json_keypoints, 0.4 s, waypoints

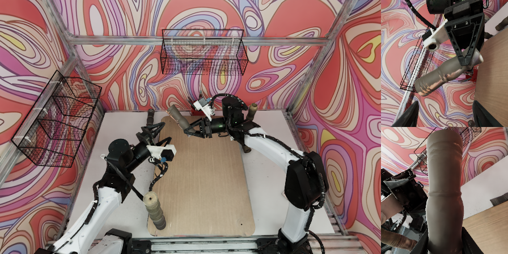R 359 60 297, -6 99 -16, 77 -6 -64, 37. L 328 142 326, 74 -67 1, -23 -26 -94, 65. Camera -112 61 894, 63 -2 -78, -2 -100 1
{"right": {"points": [365.9, -58.4, 316.1, 337.3, 61.5, 315.3, 380.7, 58.3, 279.2]}, "left": {"points": [238.3, 222.0, 324.8, 317.8, 130.6, 285.8, 337.3, 153.0, 365.4]}}

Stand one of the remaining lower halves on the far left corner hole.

{"right": {"points": [367.4, -70.0, 310.5, 339.5, 49.4, 309.5, 387.3, 50.0, 294.7]}, "left": {"points": [239.3, 219.7, 323.6, 307.2, 115.7, 295.0, 346.3, 159.4, 357.6]}}
